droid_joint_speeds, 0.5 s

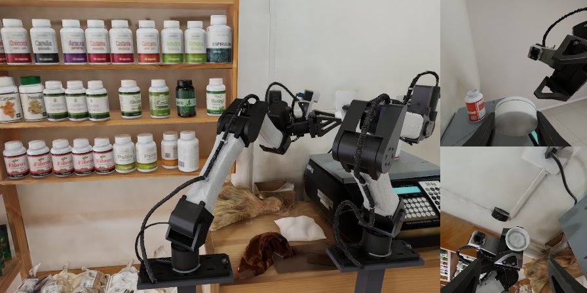R joints -54 47 34 4 -70 53, 258 -314 405, 96 28 -5, 9 -47 -88, 74. L joints -42 138 100 69 62 -24, 333 -265 379, -29 -93 24, -96 28 -7, 45. Camera -610 228 604, 95 -12 -30, -12 -99 0

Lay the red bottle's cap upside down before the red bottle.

[0.22, 0.06, -0.01, 0.17, 0.19, 0.13, 0.21, 0.00, 0.00, 0.01, -0.01, 0.00, 0.00, 1.00]
